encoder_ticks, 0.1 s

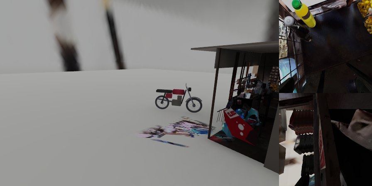R joints -54 144 60 74 -21 86, 375 -635 -3, 83 -53 -16, -14 7 -99, 48. L joints -17 78 99 -85 -8 -13, 274 171 300, 46 1 -89, -3 -100 -2, 92. Camera -2435 4673 1053, 92 -32 -22, -33 -95 0
1438,3684,2735,2886,1813,3021,48,1855,2939,3171,1086,1955,1898,92

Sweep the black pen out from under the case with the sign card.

1488,3766,2818,2948,1901,3068,42,1855,2939,3171,1086,1955,1898,92
